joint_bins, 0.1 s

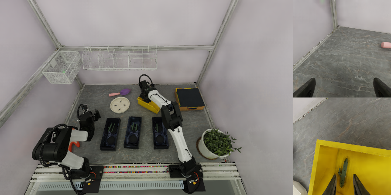R joints 27 139 121 -41 13 51, 546 -68 59, 54 4 -84, -38 -88 -28, 28. L joints -1 89 20 50 -24 -7, 378 361 96, 87 38 -31, 39 -92 -3, 92. Camera -121 -68 877, 63 0 -78, -1 -100 -1

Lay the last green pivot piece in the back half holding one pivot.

128 128 127 128 128 129 79 128 128 128 128 128 128 255
